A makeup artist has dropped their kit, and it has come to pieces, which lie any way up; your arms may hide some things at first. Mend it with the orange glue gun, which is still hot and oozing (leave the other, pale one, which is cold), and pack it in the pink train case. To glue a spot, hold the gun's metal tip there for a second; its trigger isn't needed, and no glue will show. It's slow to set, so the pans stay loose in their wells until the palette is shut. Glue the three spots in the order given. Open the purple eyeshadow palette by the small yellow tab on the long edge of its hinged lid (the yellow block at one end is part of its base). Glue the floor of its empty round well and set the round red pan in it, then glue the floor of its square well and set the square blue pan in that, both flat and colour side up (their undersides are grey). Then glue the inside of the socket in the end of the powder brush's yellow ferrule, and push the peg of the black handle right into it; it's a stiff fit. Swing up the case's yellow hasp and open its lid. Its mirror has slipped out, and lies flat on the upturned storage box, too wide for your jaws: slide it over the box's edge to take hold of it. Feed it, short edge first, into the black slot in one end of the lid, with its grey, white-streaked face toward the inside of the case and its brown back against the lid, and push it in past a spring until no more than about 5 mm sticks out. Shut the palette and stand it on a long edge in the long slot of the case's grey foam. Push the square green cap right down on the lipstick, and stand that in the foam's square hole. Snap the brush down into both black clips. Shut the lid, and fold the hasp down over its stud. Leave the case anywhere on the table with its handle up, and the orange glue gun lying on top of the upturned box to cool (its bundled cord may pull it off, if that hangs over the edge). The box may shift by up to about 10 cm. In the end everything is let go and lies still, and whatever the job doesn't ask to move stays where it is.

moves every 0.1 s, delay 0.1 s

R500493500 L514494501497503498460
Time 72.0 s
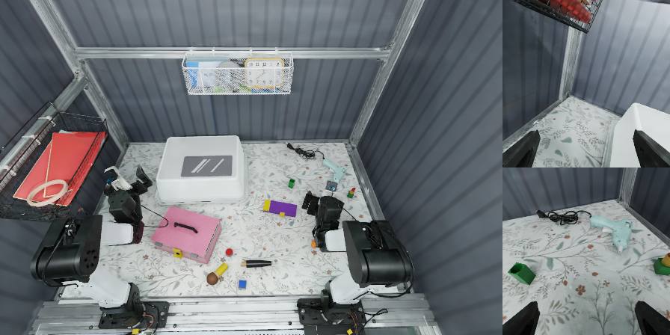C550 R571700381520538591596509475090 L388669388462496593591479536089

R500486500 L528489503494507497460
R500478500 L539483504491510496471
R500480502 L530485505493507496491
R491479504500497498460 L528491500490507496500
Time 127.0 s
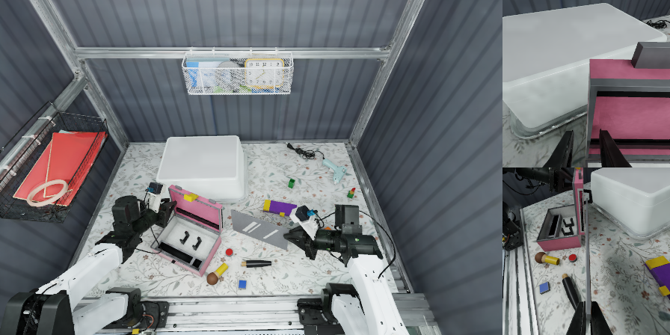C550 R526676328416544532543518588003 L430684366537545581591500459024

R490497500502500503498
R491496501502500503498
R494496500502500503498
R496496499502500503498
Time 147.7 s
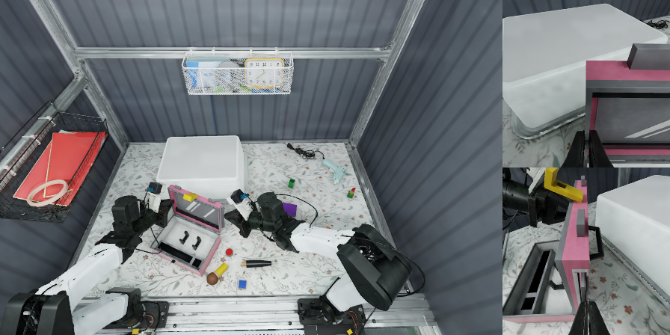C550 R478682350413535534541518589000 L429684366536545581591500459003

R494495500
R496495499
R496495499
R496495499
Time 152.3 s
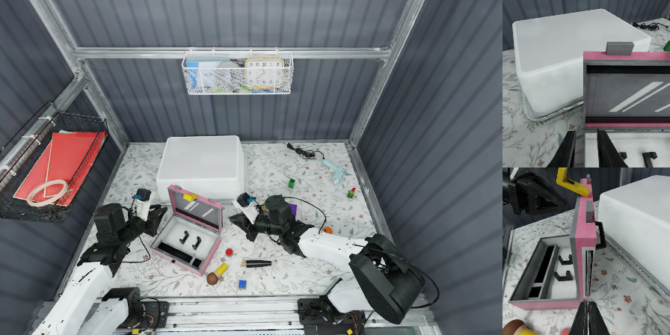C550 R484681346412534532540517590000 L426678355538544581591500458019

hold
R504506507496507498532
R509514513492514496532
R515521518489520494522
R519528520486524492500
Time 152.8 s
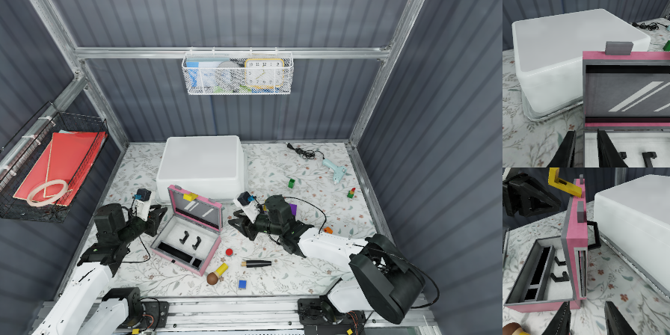C550 R485682349415536538547519586032 L426678355538544581591500458019

R524532520485526491500
R526534520485527490500
R529535518485528490500
R531535517486529490500
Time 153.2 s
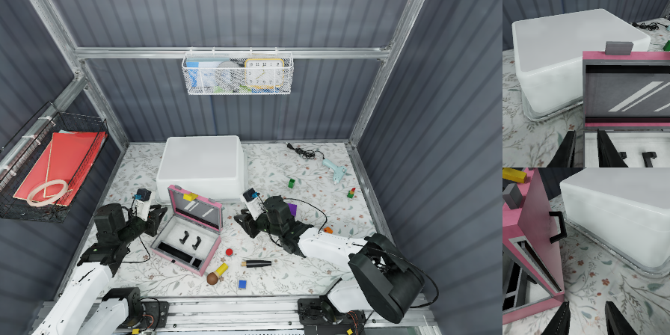C550 R492689354428547552567524571032 L426678355538544581591500458019

R533533515487529490500
R535532513488529489500
R537530511490529489500
R538528510491530489500
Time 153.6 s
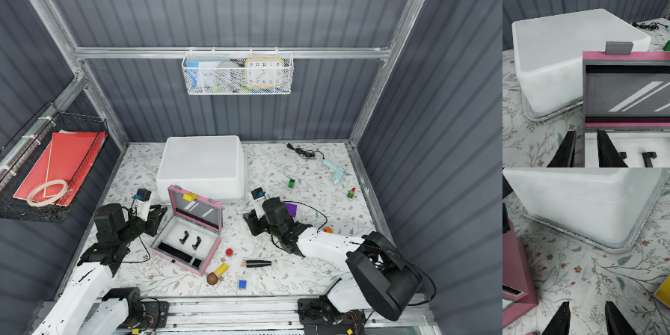C550 R501696358448557563584524549032 L426678355538544581591500458019

R540525509493530489500
R542523507494531489500
R544520506496531489500
R546518504497531489500
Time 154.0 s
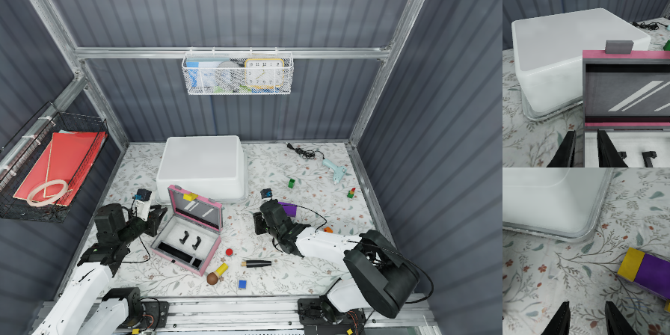C550 R511701361470564571596518524032 L426678355538545581591500458019

R545515502499529489500
R541511500500526489500
R536510499500523489500
R527509498499516491500
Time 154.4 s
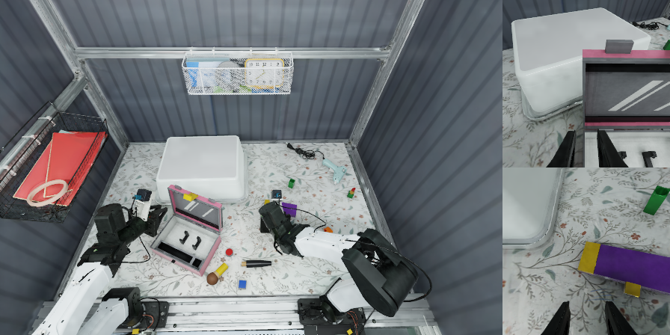C550 R521703362492565575599511501032 L426678355538545581591499458020

R524507497500514492500
R522505497501512493500
R521504497501512493500
R520505496500511493500
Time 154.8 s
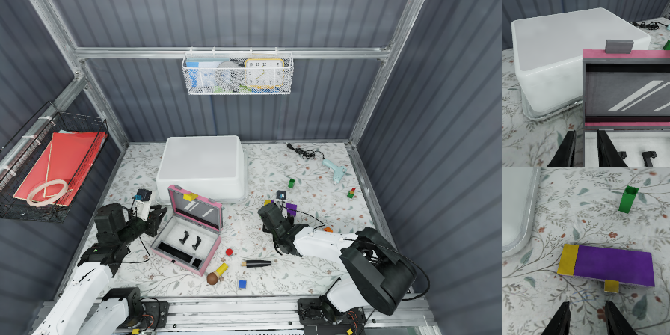C550 R526704362502564577599508491032 L426678355538545581591499458020

R520505495500511493500
R519505495500510492500
R519504496500510492500
R515504496500508493500
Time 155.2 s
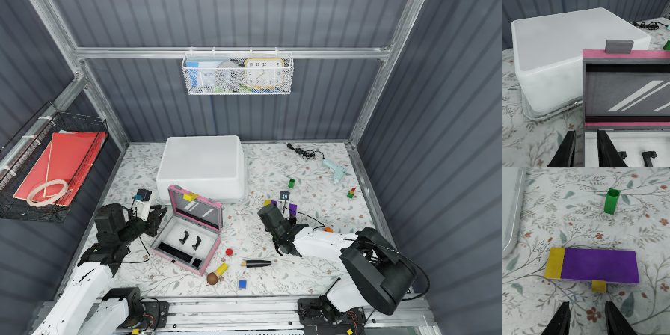C550 R529704362510563577599505484032 L426678355538545581591499458020

R512504496500506494500
R510504496500504495500
R509505496499504495500
R508505496499503495500
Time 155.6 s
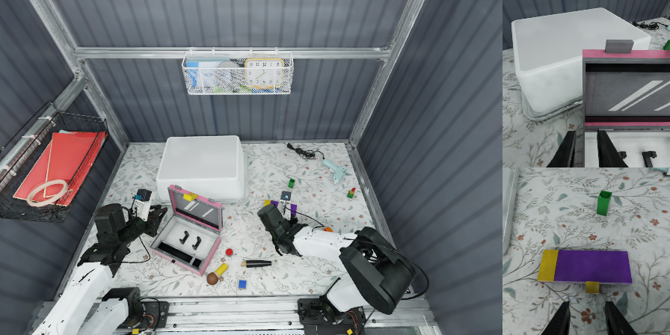C550 R530703362512563577598504481032 L426678355538545581591499458020

R508505496499503495500
R507504496499503496500
R505503497499502497500
R503502498
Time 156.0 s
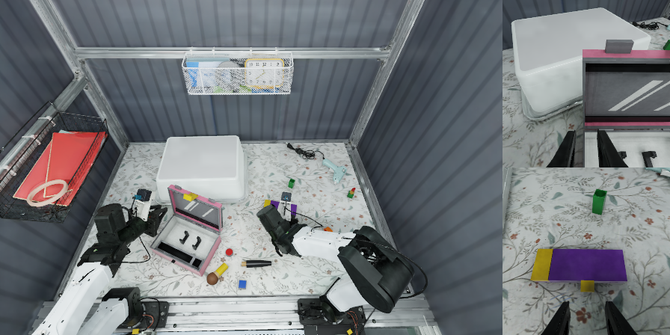C550 R532704361516563576598501479032 L426678355538545581591499458020

R502501499
hold
hold
hold
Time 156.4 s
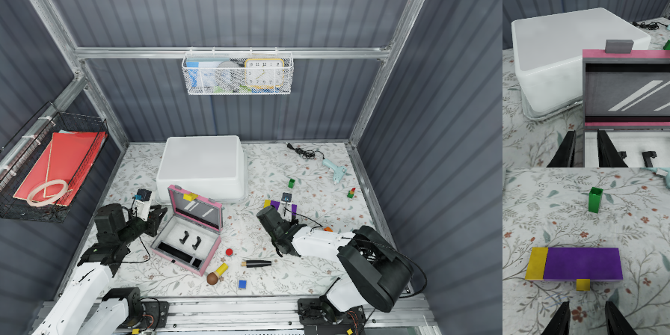C550 R533705361517563576598499478032 L426678355538545581591499458020

R498509505
R498516509
R498516509
R498514510
R500511511502499502500
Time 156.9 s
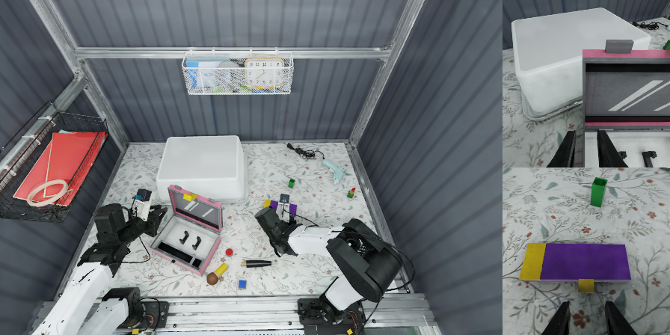C550 R531709363518563575598498478032 L426678355538545581591499458020

R501513510
R501513507
R500512505499497501500
R500511505499497501500
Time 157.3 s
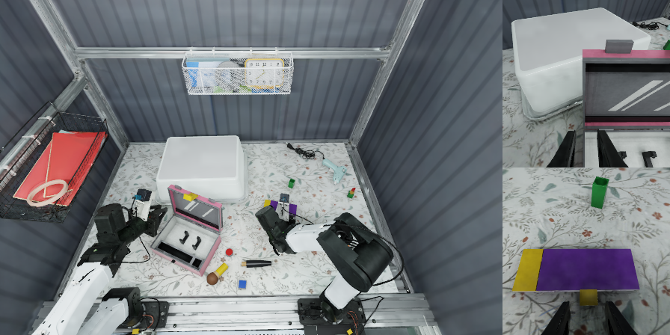C550 R532712365519562576597499477032 L426678355538545581591499458020

R501510504499497501500
R501511503499497501500
R501510502
R501510501
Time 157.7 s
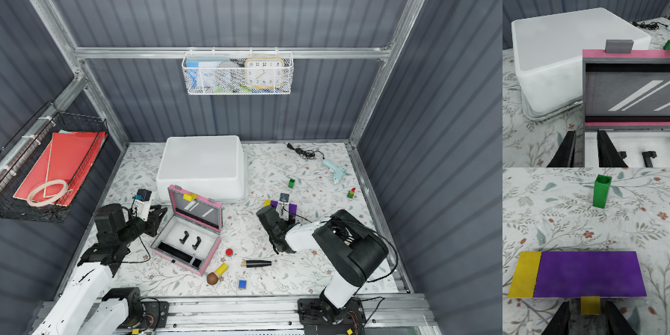C550 R532714367518562577597500477032 L426678355538545581591499458020

R501509501
R501507500
R502506499
R502506498
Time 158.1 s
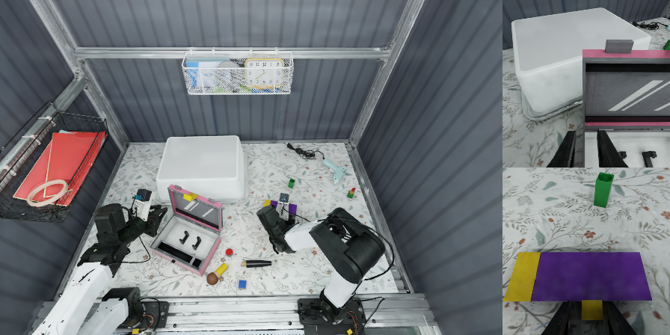C550 R532714368518561577597500478032 L426678355538545581591499458020

R502506498
R502506498
R501505499
R500503499
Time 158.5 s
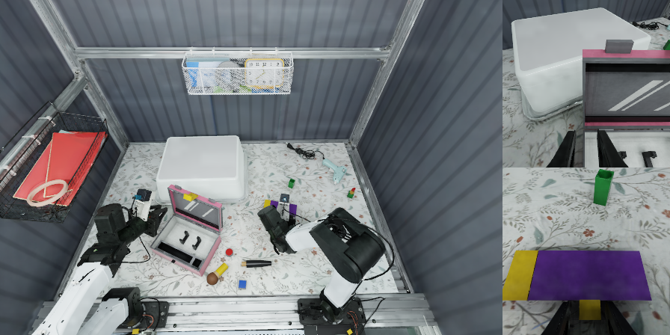C550 R532715367517562576598500479032 L426678355538545581591499458020

hold
hold
hold
hold
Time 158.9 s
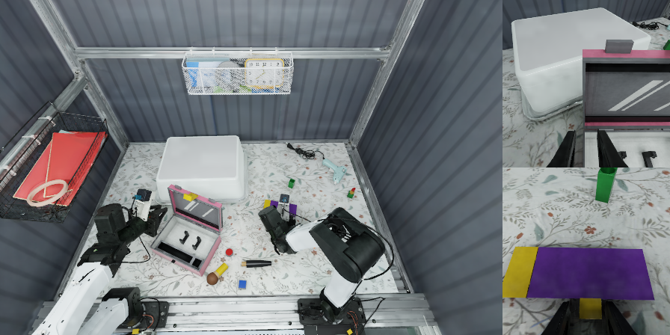C550 R532716367516563576598500480032 L426678355538545581591499458020

hold
R500500500500501500495
R500500500500501500495
R500500500500501500492
R500500500500501500492
R500500500500501500492
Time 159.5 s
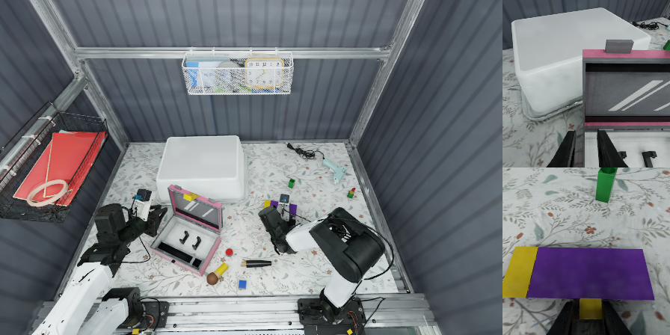C550 R532716367516563576598500480022 L426678355538545581591499458020

R500499500500501500492
R500499500500501500492
R500499501500501500492
R500499501500501500495
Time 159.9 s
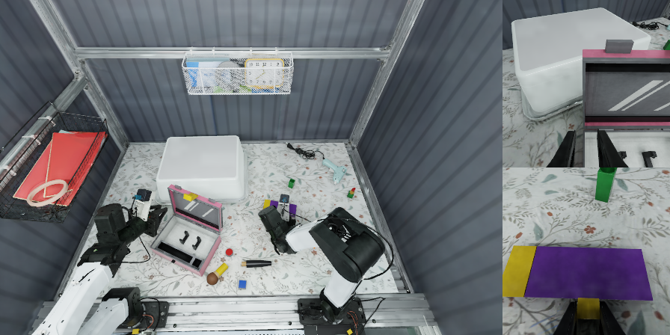C550 R532716367516563576598500480018 L426678355538545581591499458020

R500499501500501500495
R500499501500500500506
hold
hold
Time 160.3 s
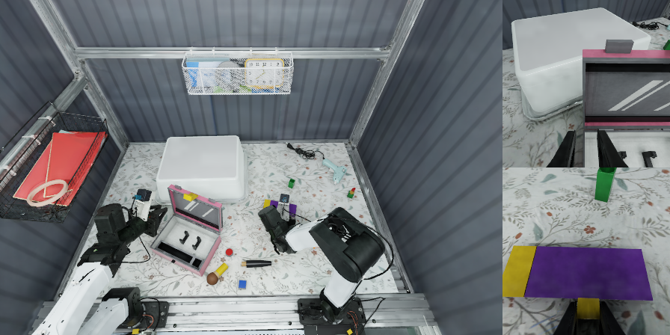C550 R532716367516563576598500479018 L426678355538545581591499458020

hold
R500496500 L502485504499500499494
R500492500 L505471508498500499494
R500489500 L508457512497501498490
R500489500 L507462510498501498492
R496485493501495501500 L508467506496500497494
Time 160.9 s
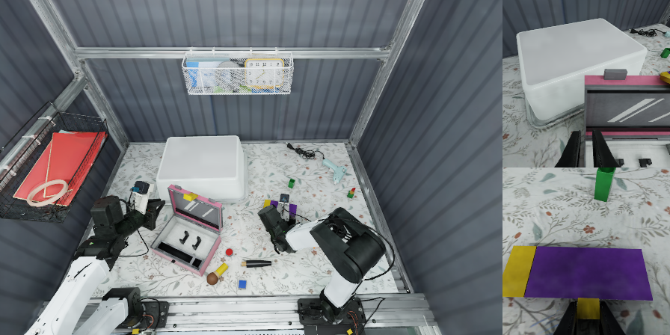C550 R533716366517564575598499479018 L427667359538543582591499458004

R491482486502491501500 L509472503493500497500
R488479479502487502500 L512461504493501496500
R489484481501488501500 L509467504495500497500
R489492478500486501500 L509470501494500497500
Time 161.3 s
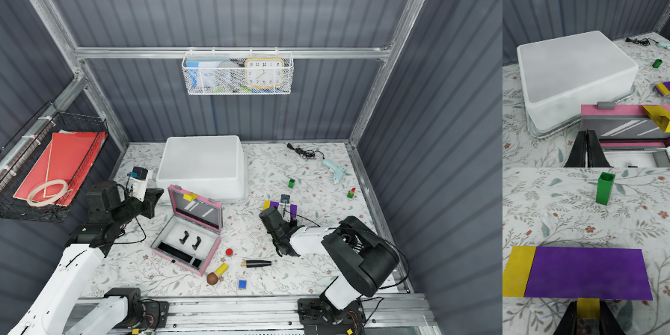C550 R531710362511563577599500485018 L429656362540544580590496457000

R488498475500483500500 L510472498493500497500
R487500468500480500500 L512463500493500497500
R486497478501484501500 L509469499495500497500
R485497482502484502500 L511470497493500497500
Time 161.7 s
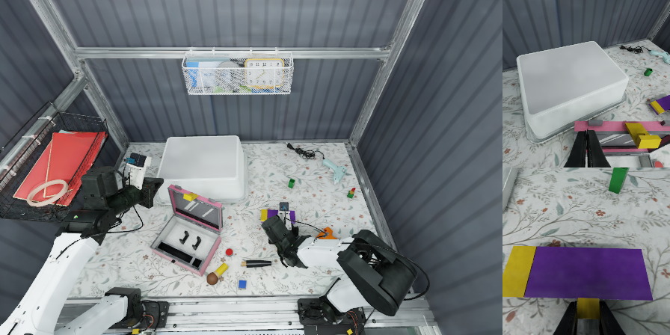C550 R530711354502565576600499499018 L432645363542545579590492457000

R486501482502484502500 L513472495491500496500
R487504476502482502500 L517464496491500496500
R487500483503486503500 L512472495493500497500
R487497494504490504500 L519480496490499496500
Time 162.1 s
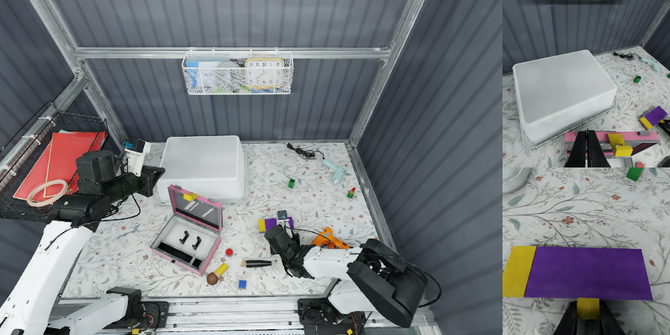C550 R529715347493567574599497512018 L437633363545546577589488456000

R488496501504494505500 L527486498487499495500
R489499502504495504500 L536483500485500493500
R491500501503496503500 L523487500489499494500
R492500501503496503500 L524493499489497494500
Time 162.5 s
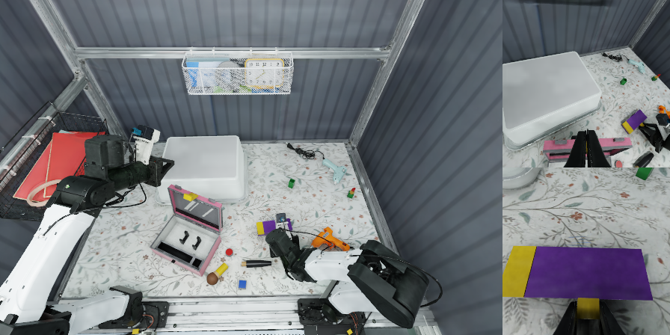C550 R527715347491565575599498513018 L447628365549551571587477456000

R492498500503496503500 L530498498488498495500
R493499500503496503500 L542497501487499494500
R493499500502496503500 L530498502489498495500
R494499499502496502500 L528500500489496495500
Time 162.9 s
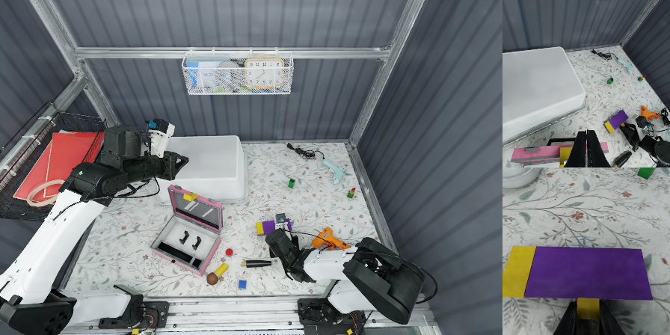C550 R527716347490565576599499513018 L458627365553555564585469457000

R494500499502496502500 L531500497489496496500
R494500499502496502500 L541498496489498495500
R495500499501496502500 L531499497492498496500
R495500498501496501500 L528504497491497497500
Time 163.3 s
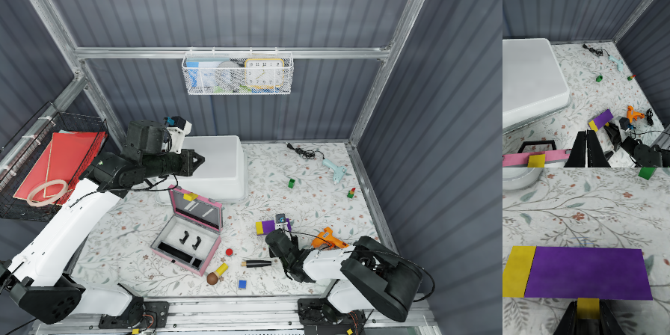C550 R527716347490564576599500513018 L470628365556558559583461460000

R495499498501496501500 L530505495491496498500
R496500498501496501500 L540505493491497497500
R496500498501496501500 L530505495493497498500
R496499498501496501500 L527512497494497499500
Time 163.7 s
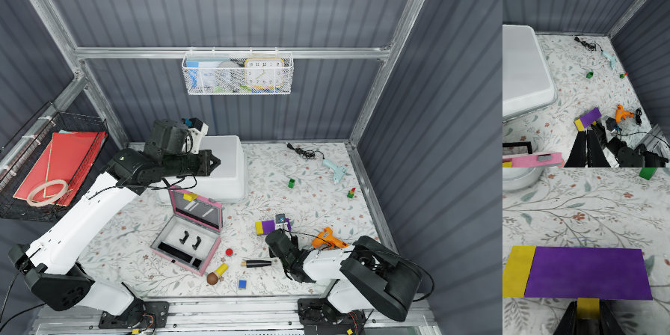C550 R527716347489564576599500515018 L482631362557562554582456464000

R496499499500497501500 L527515500495496498500
R497499499 L535518500495497498500
R497499499 L529515501496498498500
R498499499 L525523505496497499500
